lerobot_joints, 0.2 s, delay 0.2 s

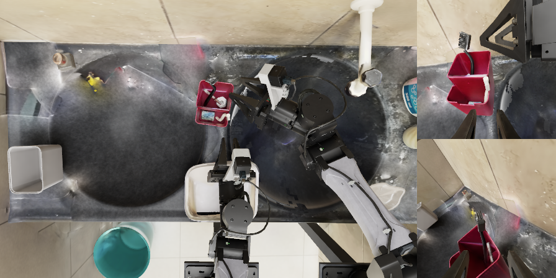R joints 25 127 87 22 -35 14, 511 153 156, 46 85 -26, 74 -53 -42, 46. L joints -6 80 23 37 -8 7, 385 176 132, 94 3 -35, -3 -98 -17, 25. Camera 436 214 873, -6 1 -100, 0 -100 -1
{"right_j1.pos": 25.0, "right_j2.pos": 127.4, "right_j3.pos": 87.2, "right_j4.pos": 21.7, "right_j5.pos": -35.4, "right_j6.pos": 13.7, "right_grip.pos": 50, "left_j1.pos": -5.9, "left_j2.pos": 80.4, "left_j3.pos": 23.1, "left_j4.pos": 37.3, "left_j5.pos": -7.5, "left_j6.pos": 6.9, "left_grip.pos": 27}

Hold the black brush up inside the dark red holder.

{"right_j1.pos": 25.4, "right_j2.pos": 128.6, "right_j3.pos": 88.8, "right_j4.pos": 23.8, "right_j5.pos": -36.7, "right_j6.pos": 13.7, "right_grip.pos": 49, "left_j1.pos": -5.9, "left_j2.pos": 80.4, "left_j3.pos": 23.1, "left_j4.pos": 37.5, "left_j5.pos": -7.5, "left_j6.pos": 6.8, "left_grip.pos": 26}
